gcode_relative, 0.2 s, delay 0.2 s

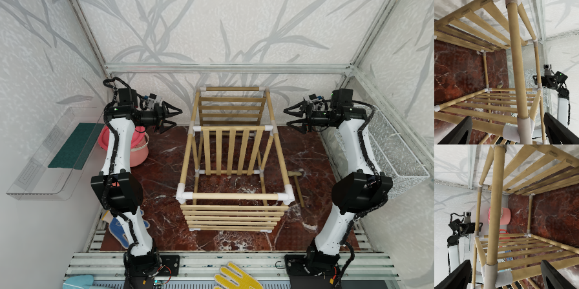R 465 -228 343, 42 84 -35, 5 -41 -91, 77. L 464 221 341, 40 -84 -36, -6 -42 91, 76. Camera -120 64 893, 63 -1 -78, 0 -100 1

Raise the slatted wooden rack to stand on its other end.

T1 G91 G1 X-5.5 Y-3.2 Z-12.9 A-1.4 B-8.2 C1.3 S60.4
T2 G91 G1 X-4.8 Y4.3 Z-9.5 A1.0 B-7.9 C-1.1 S60.6
